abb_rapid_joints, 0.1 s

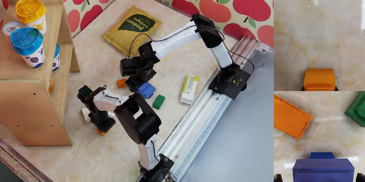R joints 49 120 92 -56 10 54, 297 -3 41, 20 -4 -98, -10 -99 3, 92. L joints -8 101 62 -52 0 91, 290 259 23, -2 1 -100, -98 18 2, 31. Camera -135 607 1170, 31 -43 -85, -80 -59 1
T_ROB_R: MoveAbsJ [49.4,119.9,92.0,-56.0,10.4,54.3], vmax, fine, tool0;
T_ROB_R: g_MoveTo 92.1;
T_ROB_L: MoveAbsJ [-8.3,100.9,61.8,-51.7,-0.2,91.3], vmax, fine, tool0;
T_ROB_L: g_MoveTo 30.8;

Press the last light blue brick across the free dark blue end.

T_ROB_R: MoveAbsJ [46.1,113.8,93.9,-62.5,9.8,49.0], vmax, fine, tool0;
T_ROB_R: g_MoveTo 93.4;
T_ROB_L: MoveAbsJ [-11.3,100.0,65.6,-56.5,0.1,83.4], vmax, fine, tool0;
T_ROB_L: g_MoveTo 18.3;
